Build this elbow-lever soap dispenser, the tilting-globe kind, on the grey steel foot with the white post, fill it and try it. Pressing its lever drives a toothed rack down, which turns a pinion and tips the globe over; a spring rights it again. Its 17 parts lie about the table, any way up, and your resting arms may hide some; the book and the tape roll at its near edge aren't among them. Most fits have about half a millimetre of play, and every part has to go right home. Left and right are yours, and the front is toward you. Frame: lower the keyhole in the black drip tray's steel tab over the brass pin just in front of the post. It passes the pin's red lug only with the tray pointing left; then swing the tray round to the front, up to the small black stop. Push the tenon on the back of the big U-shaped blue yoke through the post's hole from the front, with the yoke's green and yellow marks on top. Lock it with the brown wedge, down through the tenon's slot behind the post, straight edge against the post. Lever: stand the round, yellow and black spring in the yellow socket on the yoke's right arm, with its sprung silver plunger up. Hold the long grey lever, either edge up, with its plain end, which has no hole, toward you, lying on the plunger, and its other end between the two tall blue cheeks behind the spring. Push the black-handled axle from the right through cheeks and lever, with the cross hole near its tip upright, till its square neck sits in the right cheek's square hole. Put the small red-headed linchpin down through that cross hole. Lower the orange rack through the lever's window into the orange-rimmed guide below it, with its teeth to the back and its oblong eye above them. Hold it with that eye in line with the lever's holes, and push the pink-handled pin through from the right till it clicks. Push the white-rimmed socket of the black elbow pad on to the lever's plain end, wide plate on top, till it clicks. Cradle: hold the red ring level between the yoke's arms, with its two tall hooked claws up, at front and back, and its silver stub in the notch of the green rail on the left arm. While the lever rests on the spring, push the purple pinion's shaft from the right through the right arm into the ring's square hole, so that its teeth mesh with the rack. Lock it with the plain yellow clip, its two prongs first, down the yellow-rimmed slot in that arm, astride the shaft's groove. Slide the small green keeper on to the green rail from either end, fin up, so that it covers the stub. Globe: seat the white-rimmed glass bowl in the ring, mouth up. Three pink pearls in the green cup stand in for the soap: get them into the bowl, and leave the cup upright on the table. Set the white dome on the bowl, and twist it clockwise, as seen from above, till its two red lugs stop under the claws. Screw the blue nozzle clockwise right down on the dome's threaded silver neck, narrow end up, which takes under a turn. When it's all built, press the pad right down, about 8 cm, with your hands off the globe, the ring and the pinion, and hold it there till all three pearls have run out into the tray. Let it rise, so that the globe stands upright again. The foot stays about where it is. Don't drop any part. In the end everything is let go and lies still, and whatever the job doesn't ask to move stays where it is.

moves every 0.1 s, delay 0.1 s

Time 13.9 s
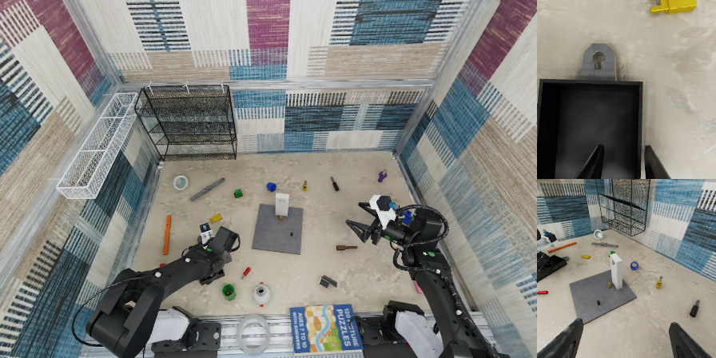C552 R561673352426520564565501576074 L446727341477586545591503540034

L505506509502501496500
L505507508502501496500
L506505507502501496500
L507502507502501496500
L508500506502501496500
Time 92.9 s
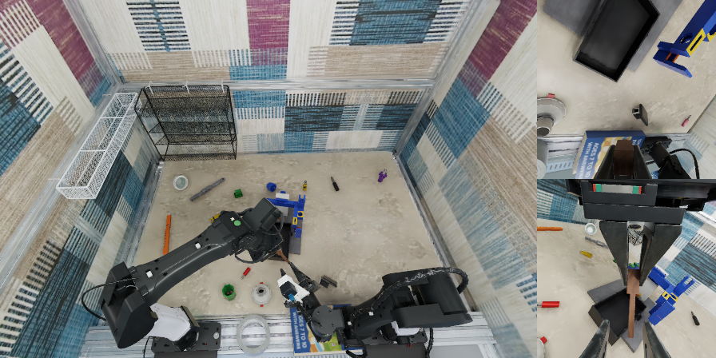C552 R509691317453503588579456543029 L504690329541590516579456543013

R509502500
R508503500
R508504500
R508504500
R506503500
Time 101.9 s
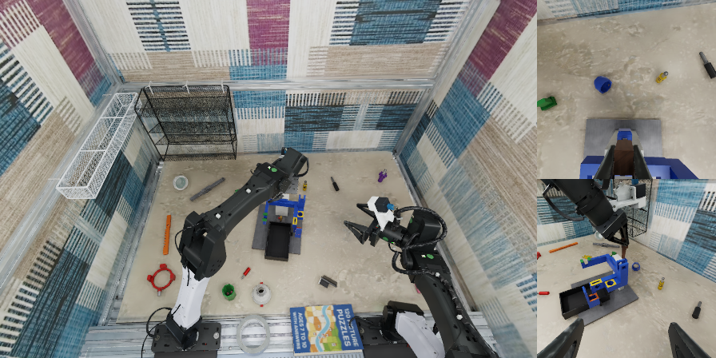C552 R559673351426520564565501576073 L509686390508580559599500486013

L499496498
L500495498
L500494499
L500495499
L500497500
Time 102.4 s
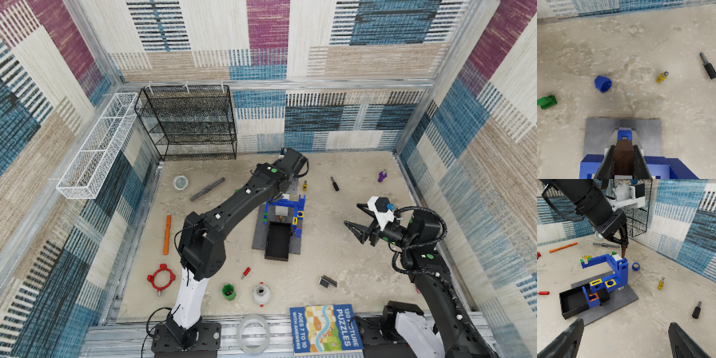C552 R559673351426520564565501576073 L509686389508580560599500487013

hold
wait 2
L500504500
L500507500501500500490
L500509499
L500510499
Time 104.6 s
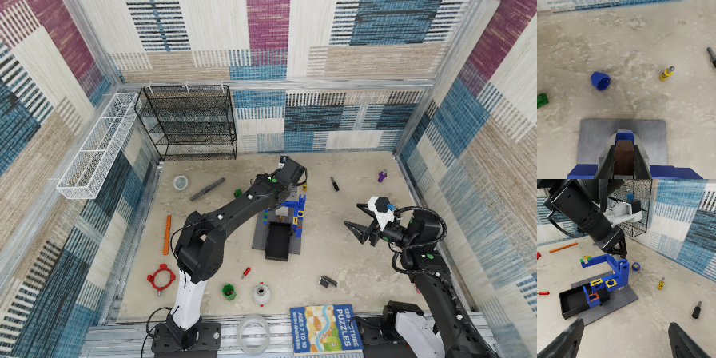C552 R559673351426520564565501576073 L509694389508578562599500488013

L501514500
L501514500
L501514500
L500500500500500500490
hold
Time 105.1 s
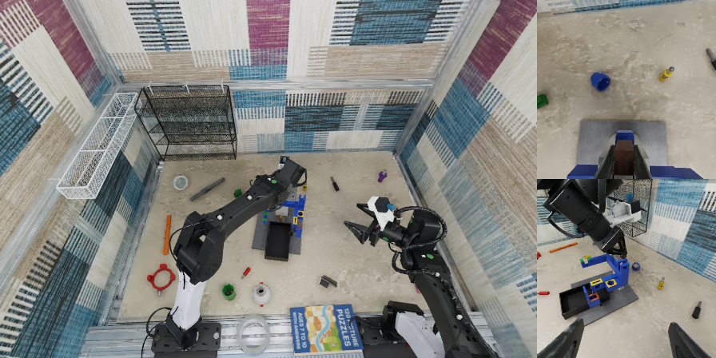C552 R559673351426520564565501576073 L509694389508578562599500487013

hold
hold
L500501500500500500525
L500501500500500500525
L500501500500500500520
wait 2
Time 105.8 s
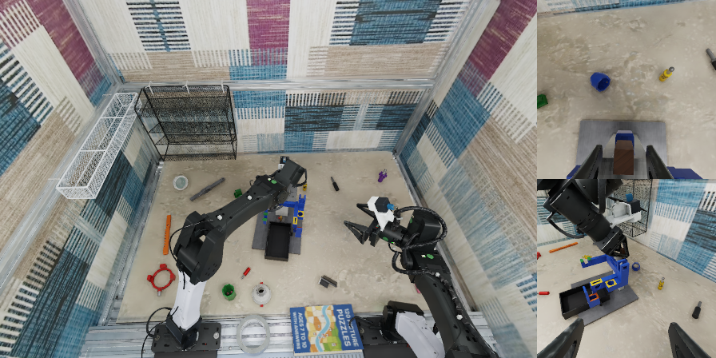C552 R559673351426520564565501576073 L509694389508578562599499488037

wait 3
R500496514495502499473 L499495495
R500491528490504497473 L498490491
R500485535489505497485 L498487489
R498487540488505495500 L497481487
R497493539487506494500 L496477486
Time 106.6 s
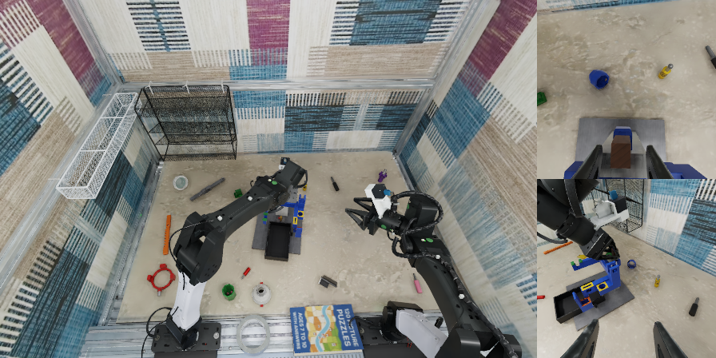C552 R560672360428527564568507573047 L510694387509578562599499487037

R496492539487506494500 L494477485
R495498540486506493500 L485474485500501499536
R495502540485507492500 L475471485500503496536
R494504537485506492500 L471471486500504495519
R492508536486506491500 L469469486501507493500
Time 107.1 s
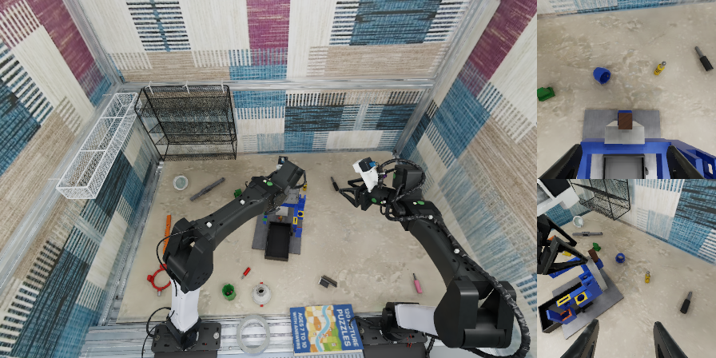C552 R558671377435544561572513568047 L507686381511577562599497486072

R491512534486506490500 L469469486502508492500
R490513532486505490500 L473473484502510492500
R489515530487505489500 L476472482504511491500
R489517527487505489500 L478471480506513490500
R488519526488504489500 L476472477507513490500
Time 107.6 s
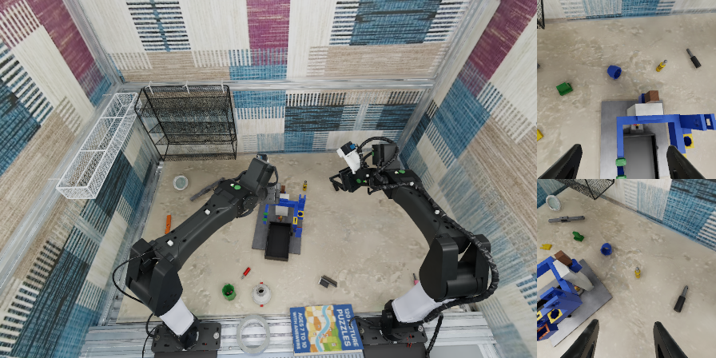C552 R553677392446564554578514561047 L492676374524574563597487479072

R491514517491504492500 L485477485506511492500
R491516515491503491500 L488477483508512492500
R489518515491503490500 L488480480509513492500
R484520522491502488500 L481482472509514492500
R487518515492502491500 L487480480509511493500
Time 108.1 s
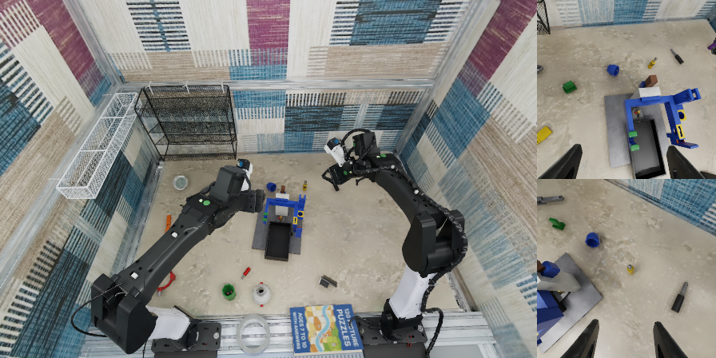C552 R549685401456576547581511558047 L482670364536567565593480469072

R488523511491502490500 L491479480512512492500
R488526511491502488500 L492485476513514493500
R485526515491502487500 L488490473513514494500
R482534512491501486500 L489487471516515494500
R484539507490501485500 L493486472519517493500
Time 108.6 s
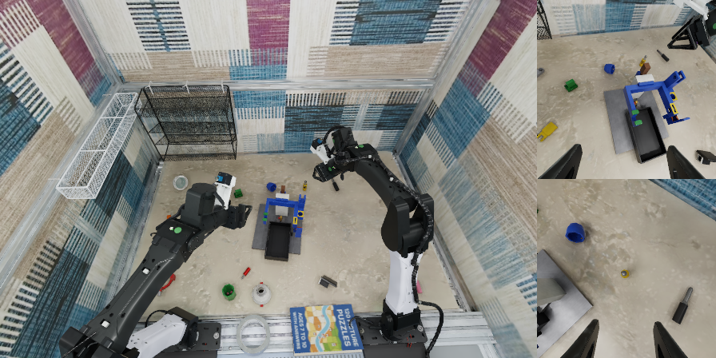C552 R543695408466585540582506557047 L474667354546557568588478459072

R489532504492502487500 L497490477517516495500
R491528504494502491500 L499495478520517496500
R494525504497502494500 L501497480522518496500
R496515504499502497500 L502497485519515497500
R496507503 L506496495519514498500
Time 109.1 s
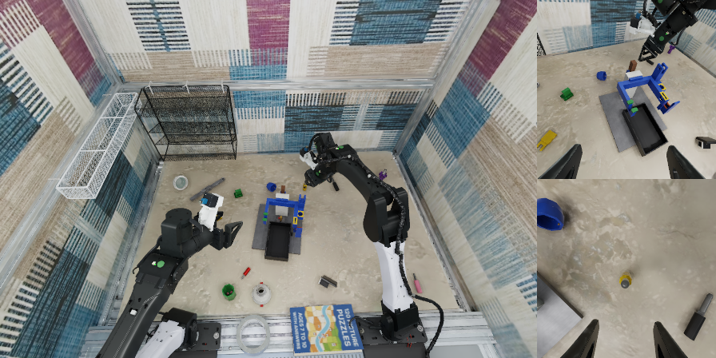C552 R540709410478592532583500556047 L469671344558541570581482443072

R494501503 L509495504520514499500
R494499503 L506502507519513500500
R494500502 L505497505515510500500
R494500502 L506491506514509499500
R494500502 L506489506513508499500
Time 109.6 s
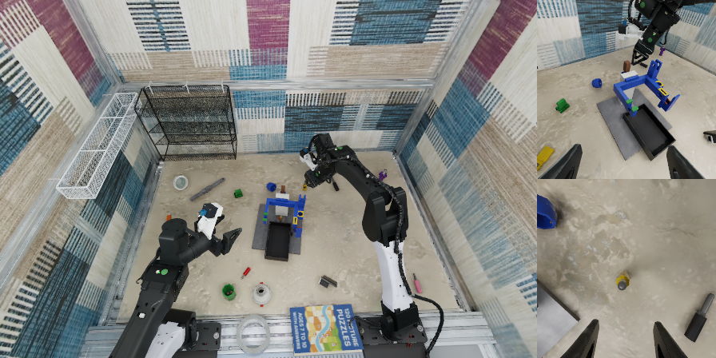C552 R540709410479592532583499556047 L469675345565532569575489435072

R496500502 L504494507511507500500
R498500502 L503498506510506500500
L503497506510506500500
L503498506510506500500
L503496505508505500500
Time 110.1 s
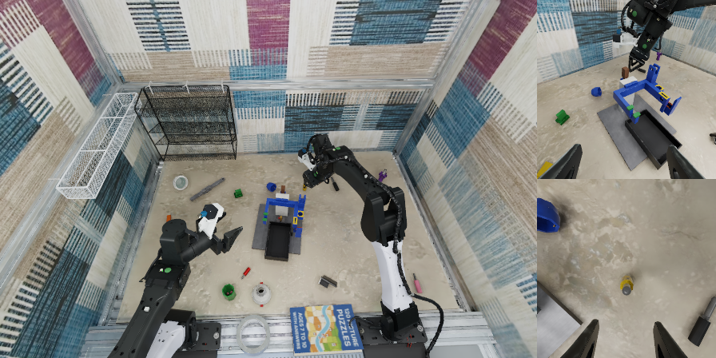C552 R538710410479592532583500556047 L470676347568526569572494431072

L503494503507505500500
L503491502506504500500
L502492501505504500500
L502494501504503500500
L502495500504503500500
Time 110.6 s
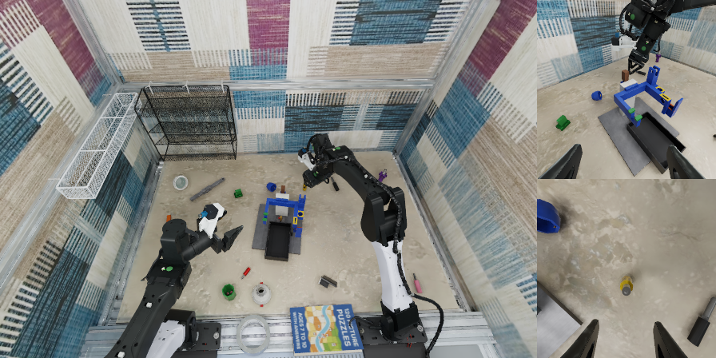C552 R538709410479592533583500556047 L470676348569524569571497430072

L501496500503503500500
L501497500
hold
hold
hold
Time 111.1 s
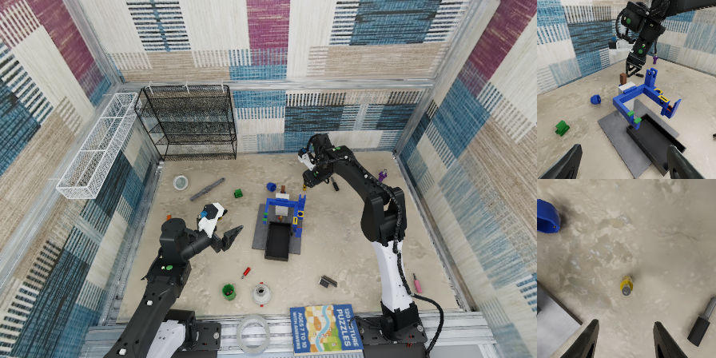C552 R538709410479592533583500556047 L471675348571522567569499428072

hold
hold
R499500499498507500500
R498500498497514500500
R496501496496520499500
R495503492495524499500
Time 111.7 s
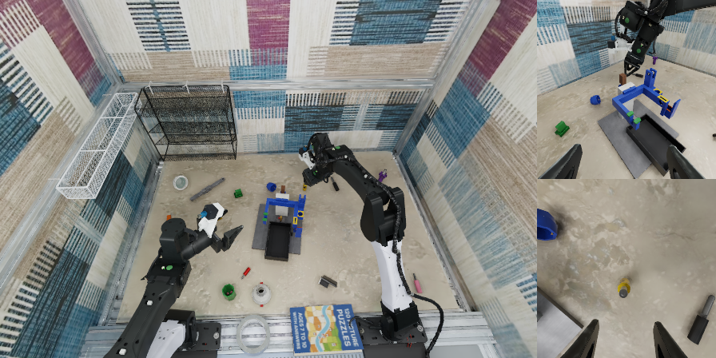C552 R538709411480592534587500550047 L471675348571521567569499428072

R495504491495526499500
R498504491496527499500
R500503493497528499500
R501502493498528499500
R500503494499528499500
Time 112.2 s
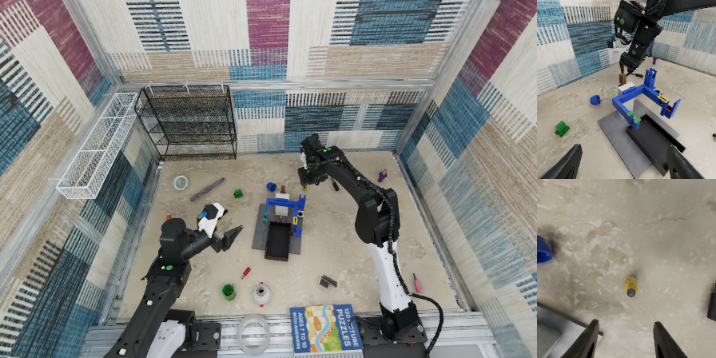C552 R535709410491593536597501523047 L471675348571521567569499428072

R500503493499528499500
R501506495500528499500
R501508496501528499500
R504511498501522499500
R505512499500515498500
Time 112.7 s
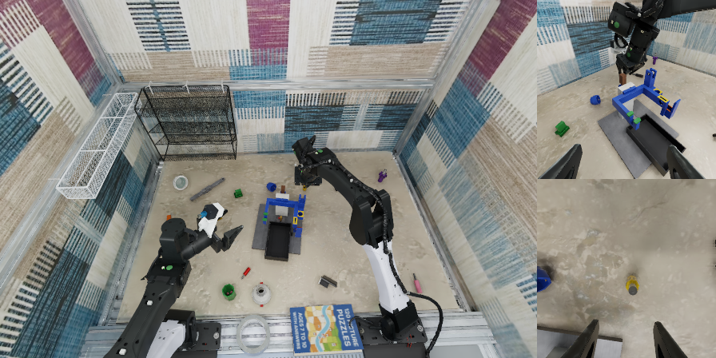C552 R533710409502592539600502492047 L471675348571521567569499428072

R506511501500509498500
R505511502500505498500
R504510503500503498500
R504509503501503498500
R505508503501503498500
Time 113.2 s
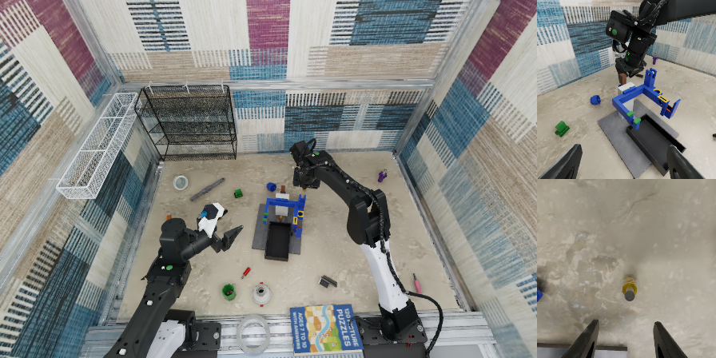C552 R534713409505592538598501483047 L471675348571521567569499428072

R505506502
R505506500
R506506499
R506507498499501497500
R506507497498501497500
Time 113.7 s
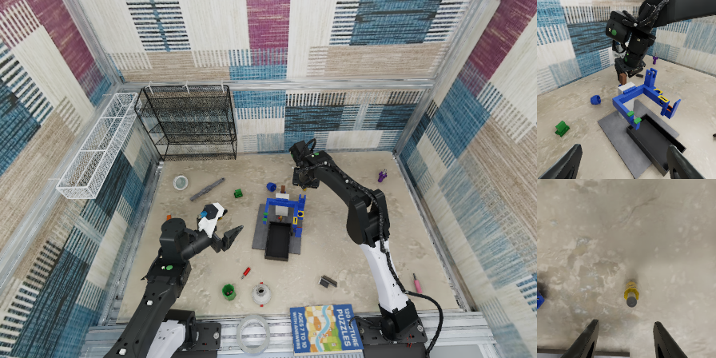C552 R533713410505592540598502482047 L471675348571522567569499428072

R506507497498501497500
R505507497498501498500
R505505497
R504503498
R502501499
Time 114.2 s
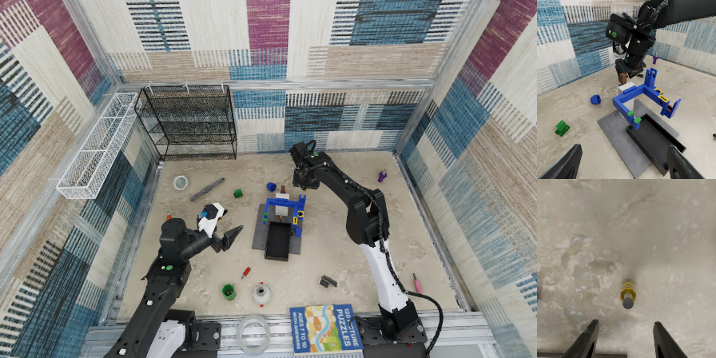C552 R534715410507592539598501481047 L471675348571522567569499428072

hold
hold
hold
hold
hold
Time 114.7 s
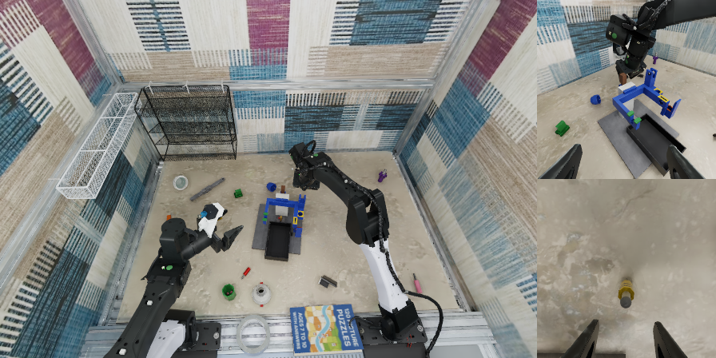C552 R535716409508592538598500481047 L471675348571522567569499428072

hold
R497495500508503499500
R495492499516506497500
R496490499515506497500
R490473506516504501500
R491467520516502504500
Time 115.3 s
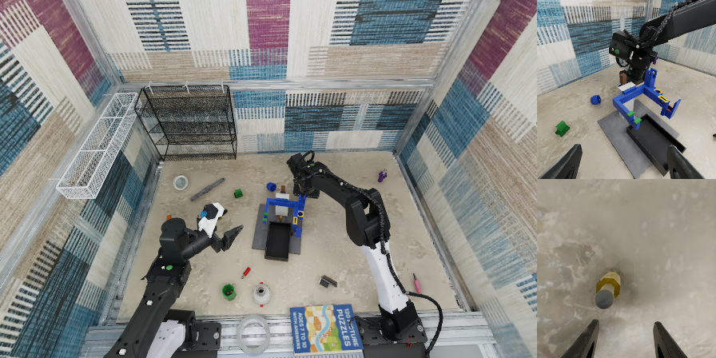C552 R536724405515591539597493477047 L471675348571522567569499428072

R499474521513502504500
R502483518509502503500
R502485512507501502500
R501486509506501502500
R500490509505500502500
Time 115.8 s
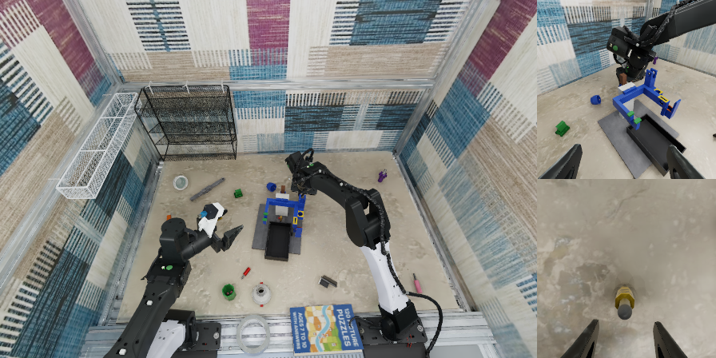C552 R535721410514588546597498475047 L471675348571522567569499428072

R500494510504500501500
R501497510504500501500
R500497509504500501500
R500499510503499501500
R499502509503499501500
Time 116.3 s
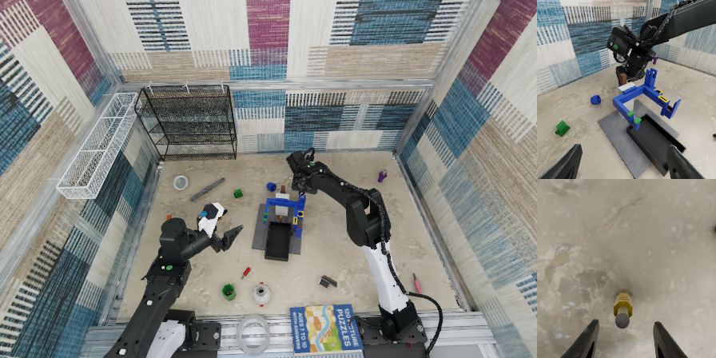C552 R535721411514587548597499474047 L471675348571522567569499428072

R500504510
R499504510
R498501509503499501500
R497498507503498501500
R497496507503498501500
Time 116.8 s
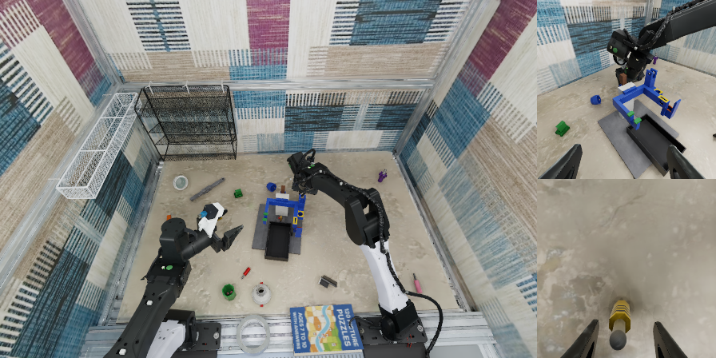C552 R536723412514587547596499473047 L471675348571522567569499428073

R497495506503498501500
R497495506
R497495505
R498496504
R498496503
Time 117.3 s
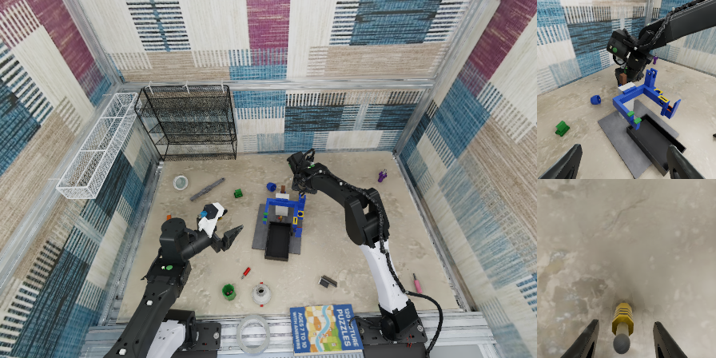C552 R535723413513586549597500475047 L471675348571522567569499428073

R499497502
R500498501
hold
hold
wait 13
R500499499500500500460
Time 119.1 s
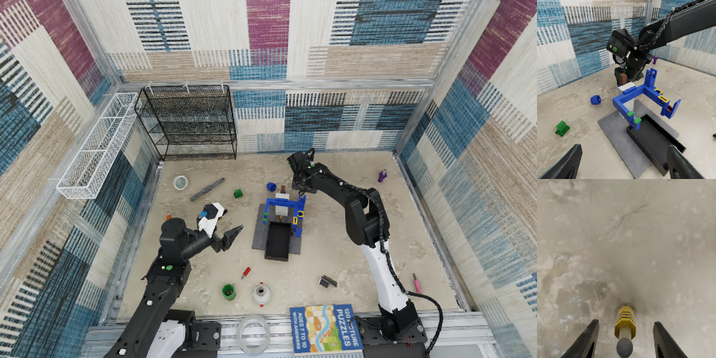C552 R535723414513586550597500475047 L471675348571522567569499428073

R500499500500500500460
R500499500500500500474
R500499500500500500485
R500499499500500500485
R500499499500500500485
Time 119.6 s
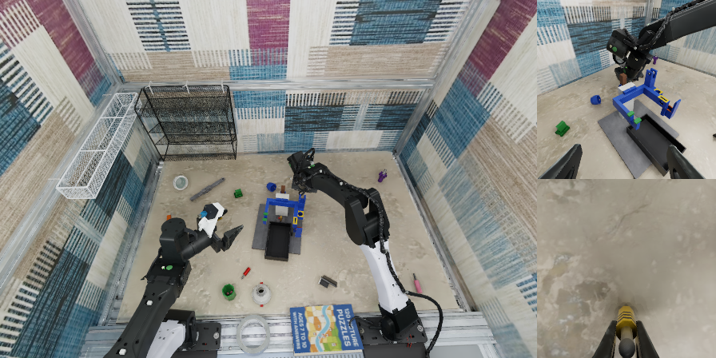C552 R535723414512586550597500475016 L471675348571522567569499428073

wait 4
R500490500
R500481501
R500469500
R499459501
R498446497
R499435491
R500427484
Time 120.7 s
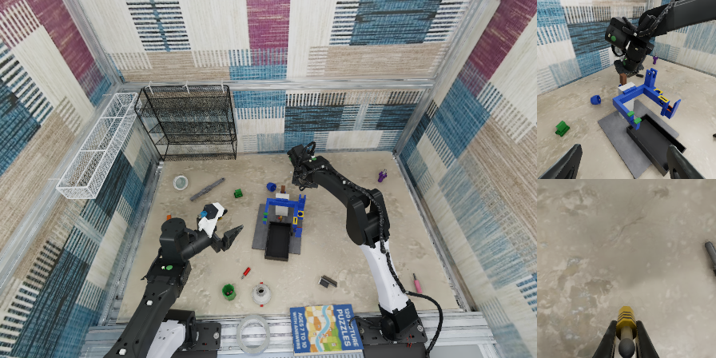C552 R535711414513586549597500475016 L471675348571522567569499428073

R500424478
R499427468499499499490
R499432461
R497441450497499498490
R495448443497499498490
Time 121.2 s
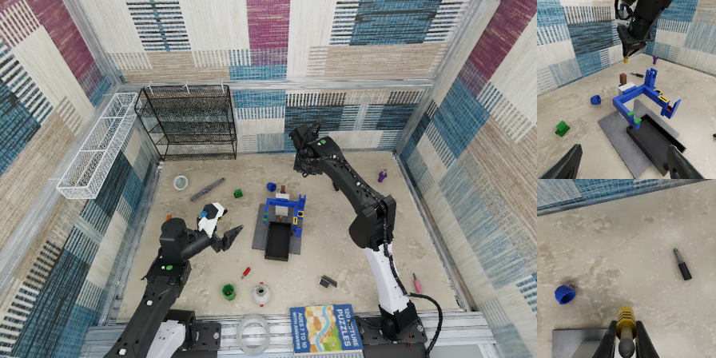C552 R534686407510585551597502477016 L471675348571522567569499428073

R492460443498499498490
R491471448499499498490
R491483453499499497490
R495493471500501497490
R494498473501501497490
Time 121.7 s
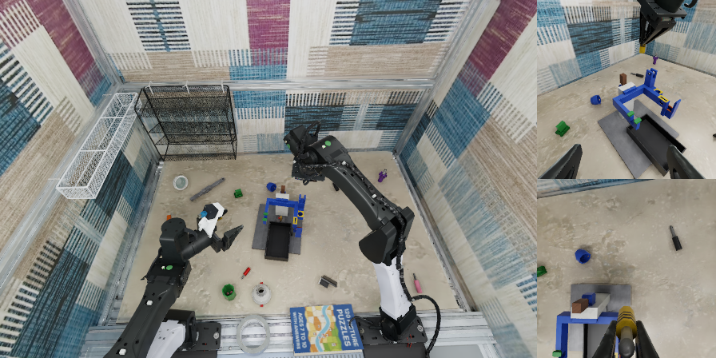C552 R529671387507587549598502483016 L471675348571522567569499428073

R493501470502501498490
R491500464503500498490
R488502465505499500490
R490507471506500502490
R493511481506501501490
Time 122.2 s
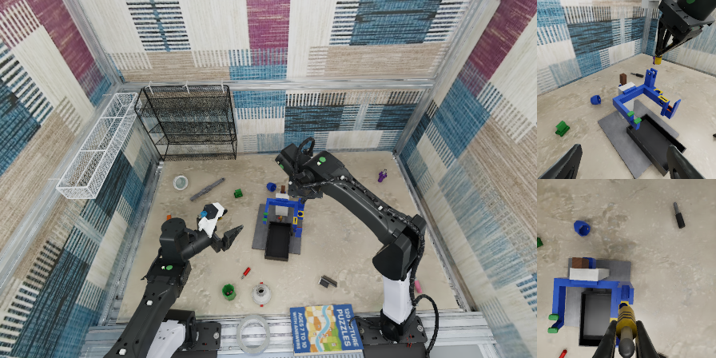C552 R526674371508588547599498487016 L471675348571522567569499428073

R495516494506502501490
R495517503506502501490
R496517505505502501490
R496513506505502501490
R496504506506502502490
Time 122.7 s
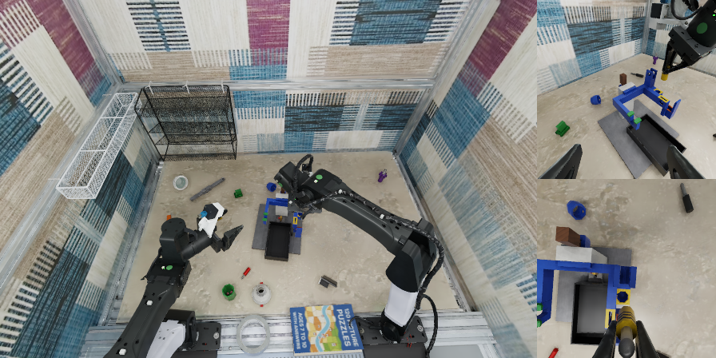C552 R525684366508588547599498487016 L471675348571522567569499428073

R497502505506502502490
R498501504505502501490
R499503504505502500490
R499505504504502500490
R499506503504501500490
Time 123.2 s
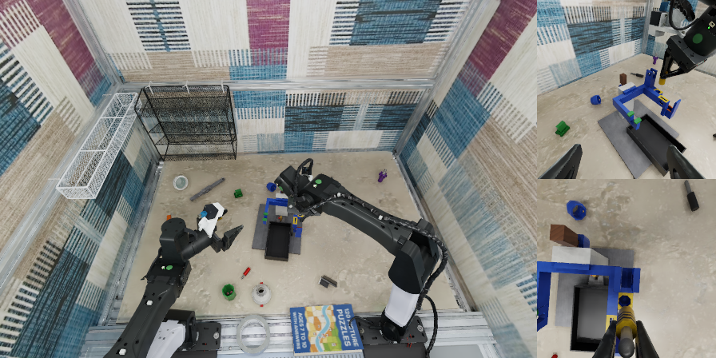C552 R525687366506588548599500487016 L471675348571522567569499428073

R499505503504501500490
R499501503504501500490
R498498504504501500490
R498496504504501500490
R499496503504501499490
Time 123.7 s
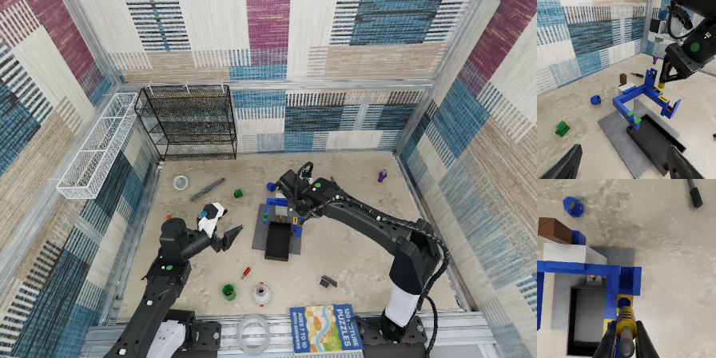C552 R525689366506587548599500487016 L471675348571522567569499428073

R500496503503501499490
R500496502503501499490
R500497502503501499490
R499497502
R500498501
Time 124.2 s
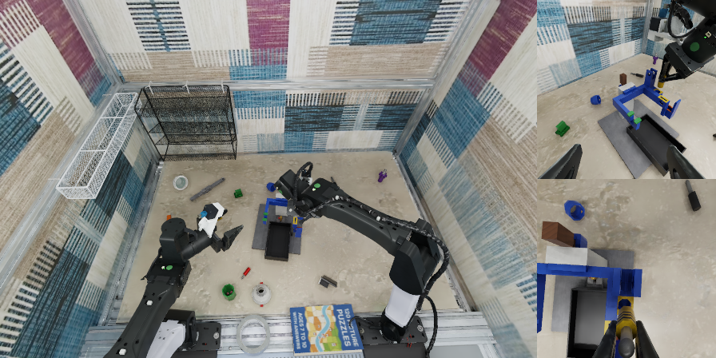C552 R525689366507586550599500486016 L471675348571522567569499428073

hold
hold
hold
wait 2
R500505500
R500508500
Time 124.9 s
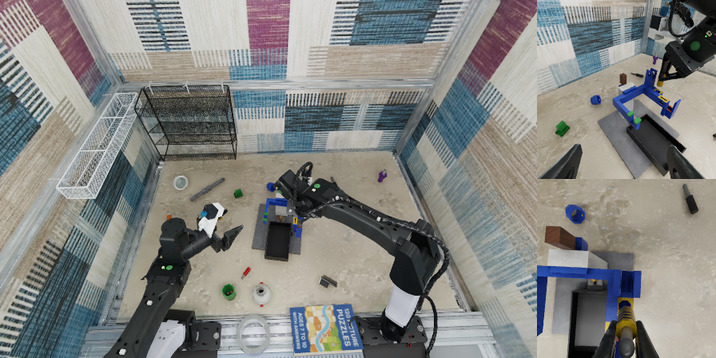C552 R525688367507586551599500486016 L471675348571522567569499428073

R500510501499500500490
R499509502
R499509502
R499511502499500501490
R500510502
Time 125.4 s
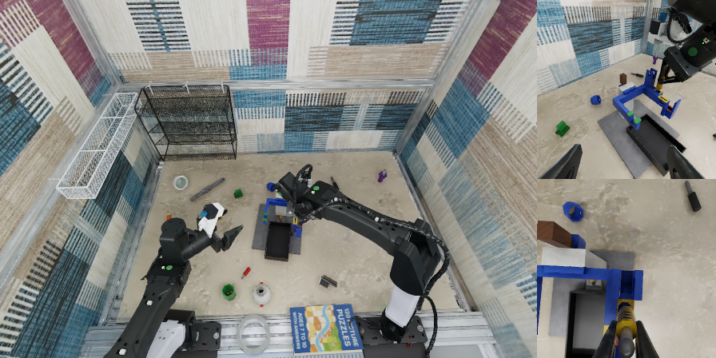C552 R525691367507586551599500486016 L471675348571522567569499428073

R499506502
R499504502
R500504501
R500505501
R501505501
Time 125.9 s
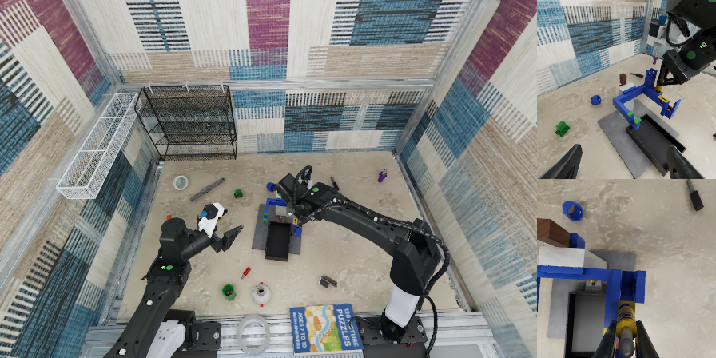C552 R525692367507585552599501486016 L471675348571522567569499428073

R501504501
R500504500
R499504500
R499503499
R499503499
R499503500
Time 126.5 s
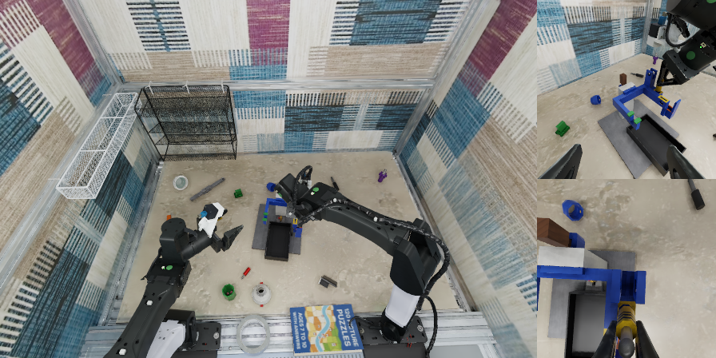C552 R525692367506586551599501486016 L471675348571522567569499428073

R500503500
R500502500
R500502500
R500502500
R500502500
R500502500
R500502500
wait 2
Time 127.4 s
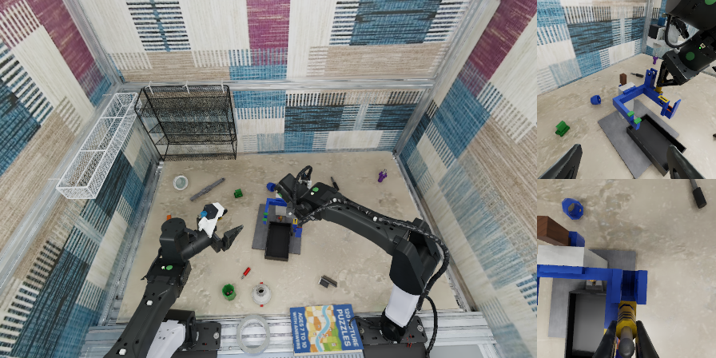C552 R525693367506586551599501486016 L471675348571522567569499428073

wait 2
R500501500
R500503500
R500505500
R500506500
R500506501
R500507500
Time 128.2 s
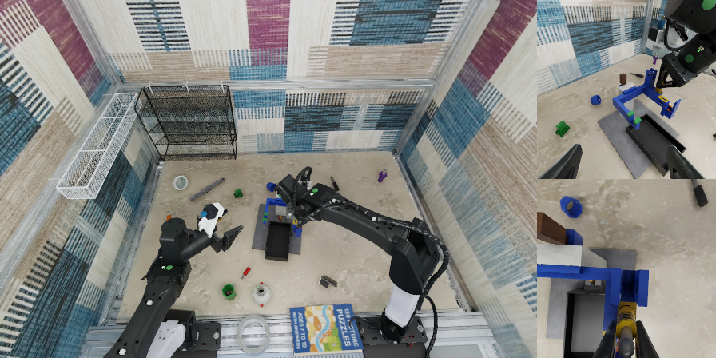C552 R525694367506586551599501486015 L471675348571522567569499428073

R500507500
R501508500
R500508500
R501508500
R501507500
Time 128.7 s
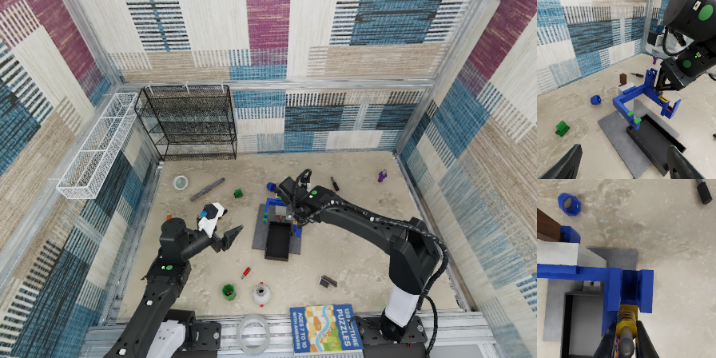C552 R525696367506586551599501486015 L471675348571522567569499428073

R501507500
R501507500
R501509500
R500500500
hold
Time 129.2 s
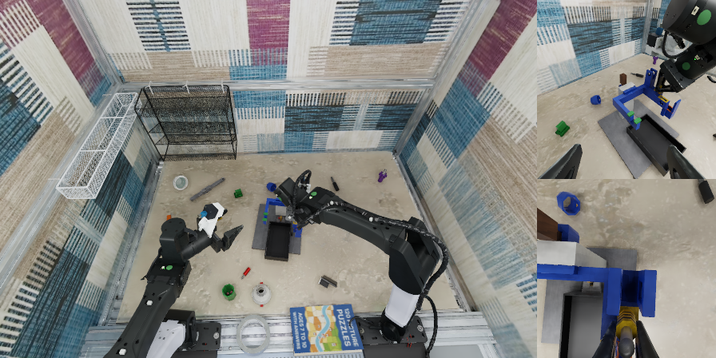C552 R525697367506586551599501486015 L471675348571522567569499428073

hold
hold
R500500500500500500525
R500500500500500500525
R500500500500500500520
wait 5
R499493496 L495497514498498504471
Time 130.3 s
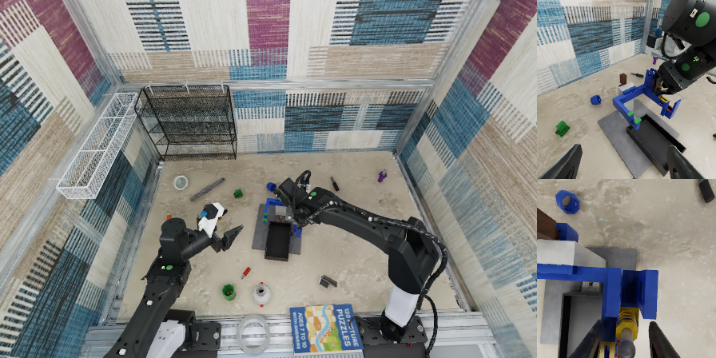C552 R525698367506586551599501486039 L471675348571522567569499428073

R499487493 L491494528496497507471
R499484491 L489492534496496509485
R498479490 L485497538496496510500
R497476488 L483505536494496511500
R497474488 L482506538493497512500
